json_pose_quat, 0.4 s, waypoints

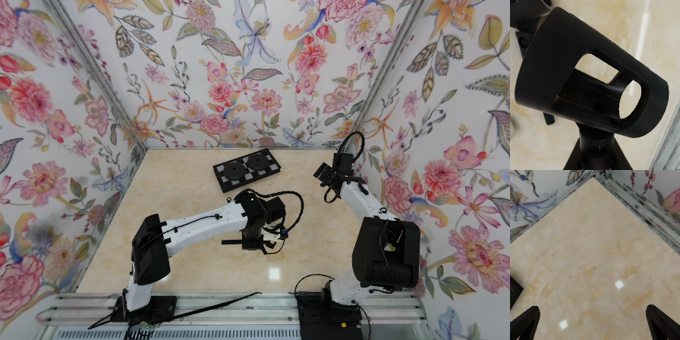R 441 -383 139, 65 -20 -73, -55 -79 -27, 94. L 188 -52 99, 0 1 -100, -100 1 0, 25. Camera -56 -59 796, 64 0 -77, 0 -100 0
{"right": {"position": [0.441, -0.383, 0.139], "rotation": [0.020, -0.873, 0.322, -0.367], "gripper": 0.094}, "left": {"position": [0.188, -0.052, 0.099], "rotation": [0.002, -0.705, 0.709, 0.001], "gripper": 0.025}}

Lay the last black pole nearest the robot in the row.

{"right": {"gripper": 0.095}, "left": {"position": [0.175, -0.100, 0.082], "rotation": [0.004, -0.707, 0.707, 0.007], "gripper": 0.000}}
